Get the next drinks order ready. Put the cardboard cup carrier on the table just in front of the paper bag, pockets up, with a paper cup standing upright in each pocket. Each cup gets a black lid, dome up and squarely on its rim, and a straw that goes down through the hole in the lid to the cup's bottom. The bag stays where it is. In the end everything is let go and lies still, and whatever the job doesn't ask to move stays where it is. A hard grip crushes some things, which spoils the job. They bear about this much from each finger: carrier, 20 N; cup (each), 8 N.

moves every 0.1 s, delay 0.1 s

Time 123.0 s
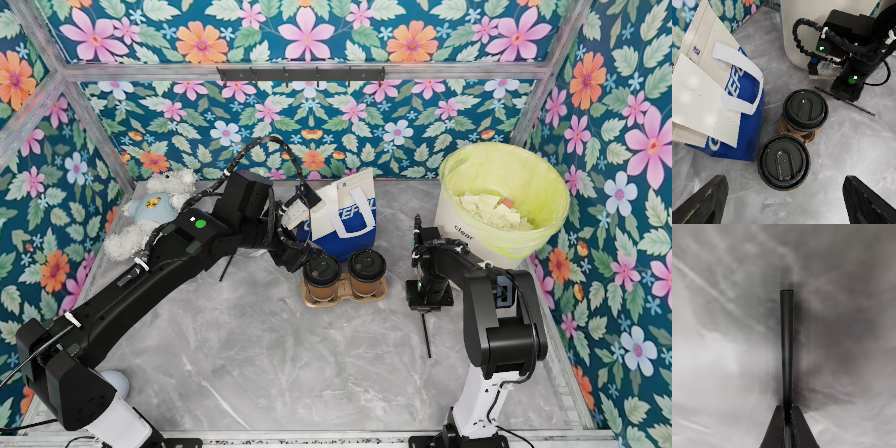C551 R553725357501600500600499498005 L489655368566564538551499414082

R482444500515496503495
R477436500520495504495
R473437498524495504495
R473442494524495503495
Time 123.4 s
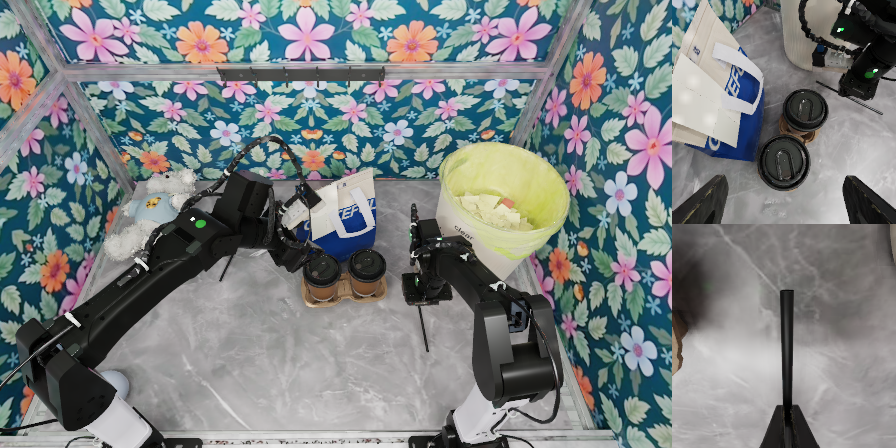C551 R547710357499599515600501504005 L489655368566564538551499414082

R472447492524496503495
R471447495525496505495
R472447500527496507495
R473447505528496508495
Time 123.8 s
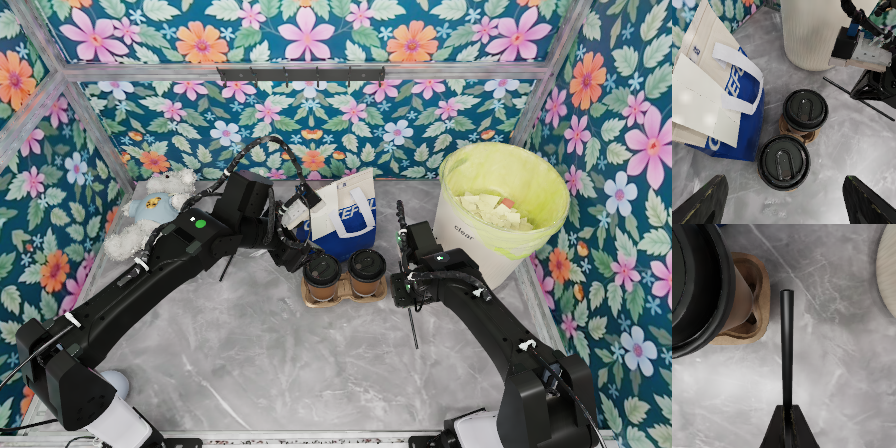C551 R538696354494594533599502512005 L489655368566564538551499414082

R476447510528496509495
R477447514529496509495
R479446517529496510495
R479445517530495510495
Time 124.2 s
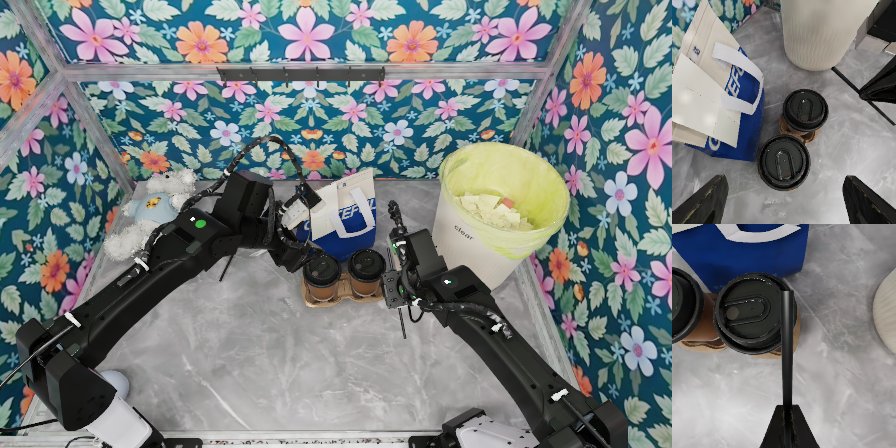C551 R529682355484581556598505521005 L489655368566564538551499414082

R478443518531494511495
R478442518532493511495
R478444519533492512495
R479444520533492512495
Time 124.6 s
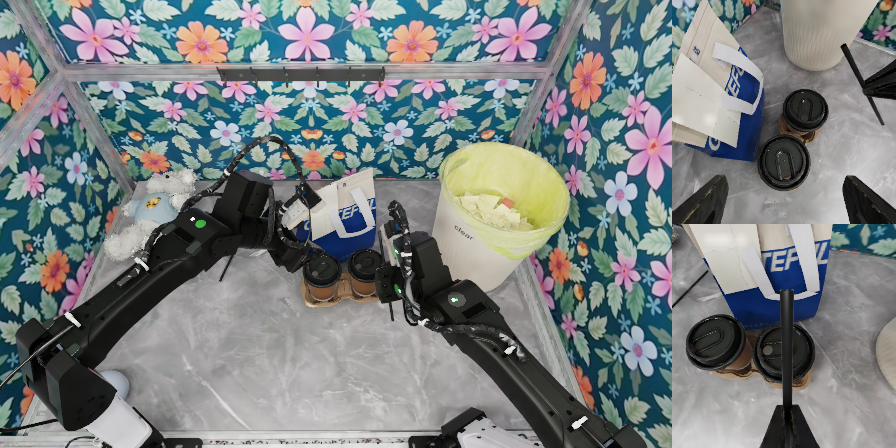C551 R523672358475567570596507528005 L489655368566564538551499414082

R481446521534492513495
R481445522534491514495
R481443521535490514495
R481440520536489515495
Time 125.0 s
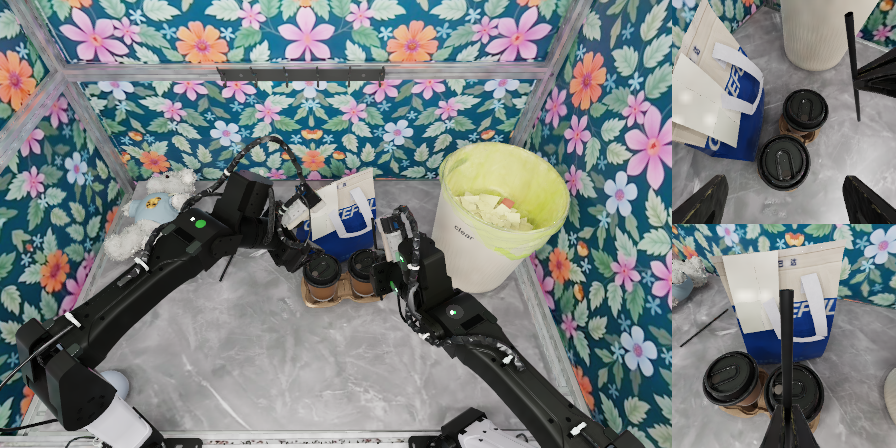C551 R517665365464544582593507537005 L489655368566564538551499414082

R483441519536490514495
R484445517535491513495
R487457513530492511495
R491464508526494510495
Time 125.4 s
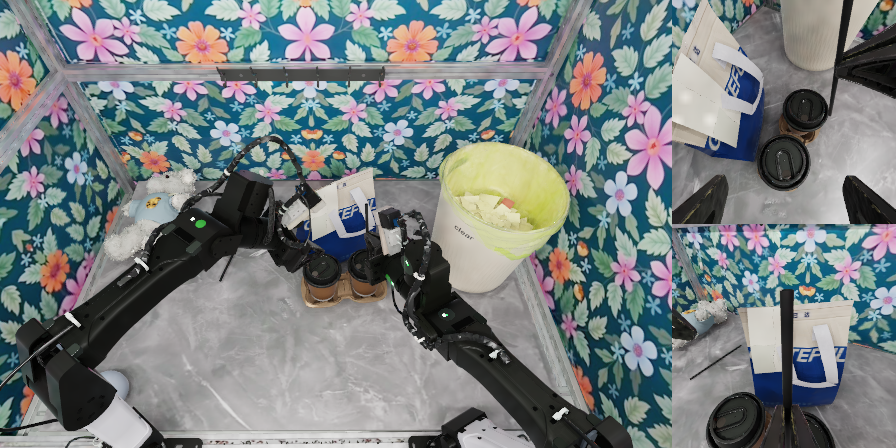C551 R512658372455520587589506545005 L489655368566564538551499414082

R495470504520496508495
R498473500516497507495
R499476499513498505495
R500480498511498504495
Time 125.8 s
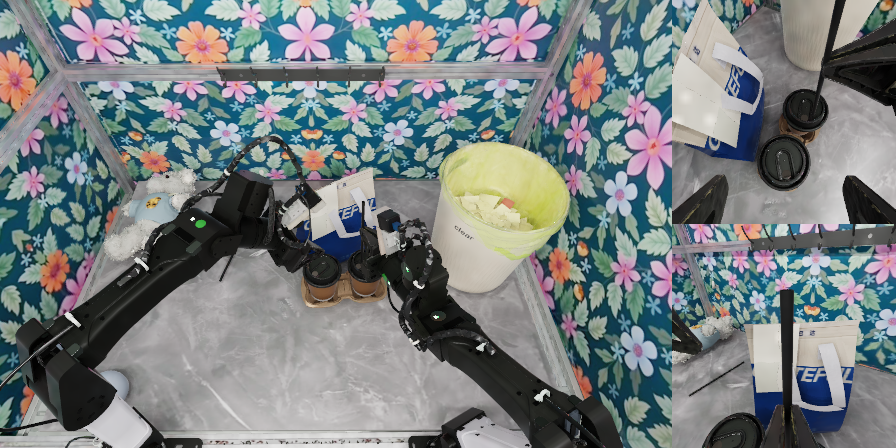C551 R510657374452508587588505548005 L489655368566564538551499414082

R500484499510498504495
R500487499509498503495
R501487499508499503495
R501484499508499503495
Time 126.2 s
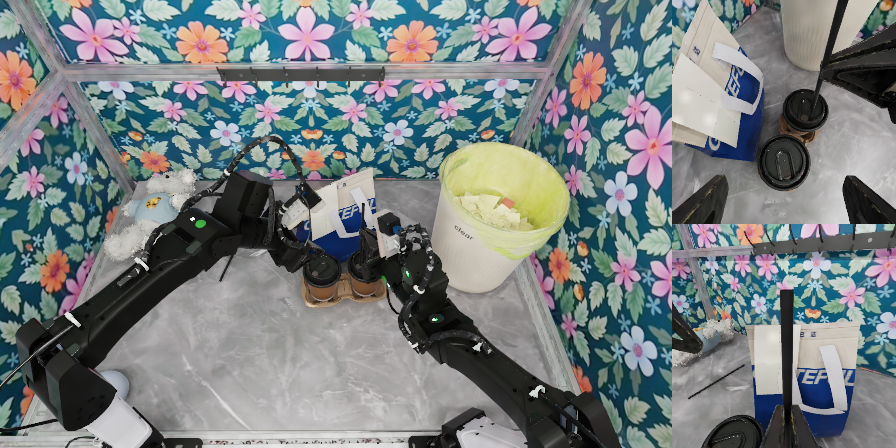C551 R510658374451506587587504549005 L489655368566564538551499414082

R501482499508499503495
R501481499508499503495
R501482499507499503495
R501483498507499503495
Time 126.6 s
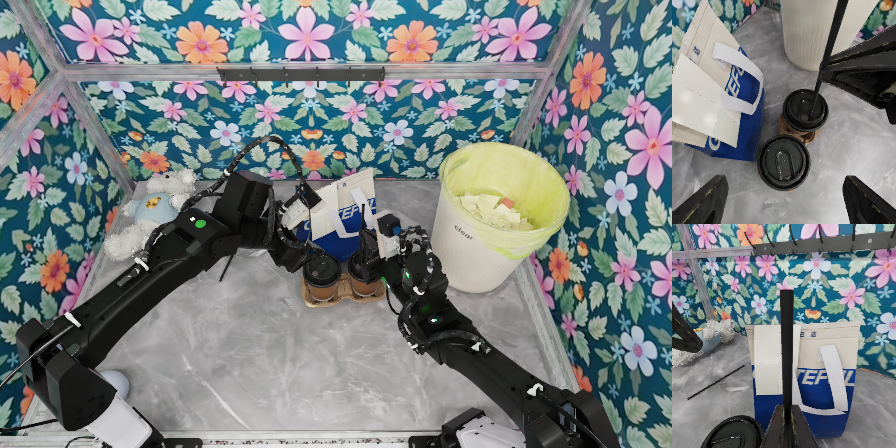C551 R510658374451505587587504549005 L489655368566564538551499414082

R501483498507499502495
R501485498506499502495
R501488498505499502495
R501491498503499501495
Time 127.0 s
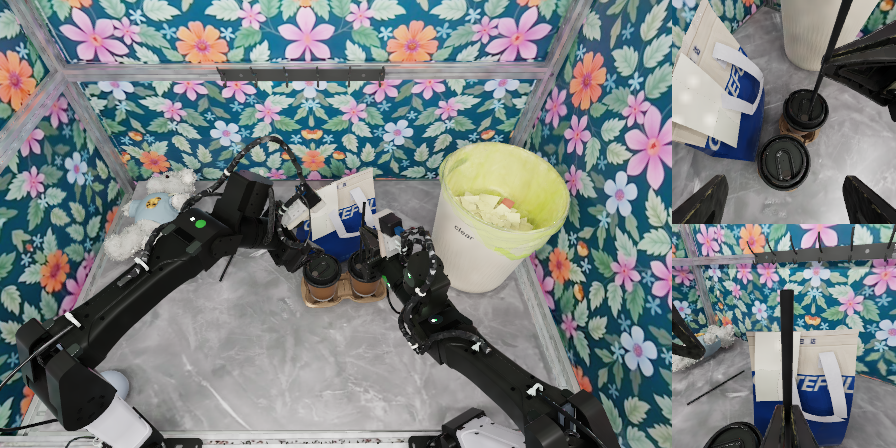C551 R510656374451502587587504549005 L489655368566564538551499414082

R500494498
R500496499
hold
hold
